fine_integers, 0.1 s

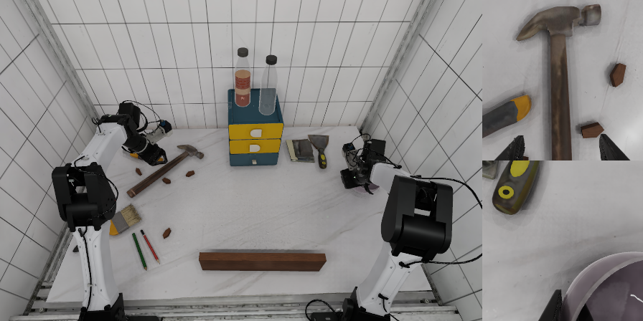R 453 -418 46, 53 -7 -85, 15 -97 17, 12. L 526 272 96, 31 -29 -91, -70 -72 -1, 61. Camera -93 -14 805, 64 -1 -77, -2 -100 0
45279,-41779,4570,28916,2895,8172,1199,52621,27238,9597,27085,-11038,6069,6144

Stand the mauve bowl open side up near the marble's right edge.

44559,-41855,5110,29168,2889,7782,2699,52731,27299,7459,27269,-10827,5687,6118
